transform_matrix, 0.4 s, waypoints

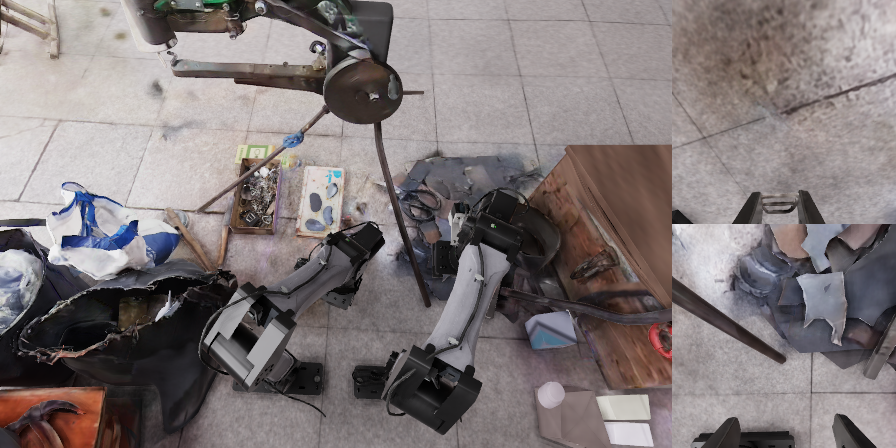R 219 -225 193, 20 0 -98, -2 -100 0, 59. L 185 1 67, 0 0 -100, 93 -37 0, 24. Camera -96 10 965, 46 1 -89, 5 -100 1
right matrix: 0.980 -0.017 0.199 0.219 -0.018 -1.000 -0.001 -0.225 0.199 -0.002 -0.980 0.193; gripper: 0.059
left matrix: 0.369 0.929 -0.005 0.185 0.929 -0.369 0.000 0.001 -0.002 -0.004 -1.000 0.067; gripper: 0.024

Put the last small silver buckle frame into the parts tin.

right matrix: 0.980 -0.017 0.199 0.219 -0.018 -1.000 -0.001 -0.224 0.199 -0.002 -0.980 0.193
left matrix: 0.359 0.887 0.292 0.289 0.901 -0.410 0.139 0.120 0.243 0.213 -0.946 0.088; gripper: 0.000
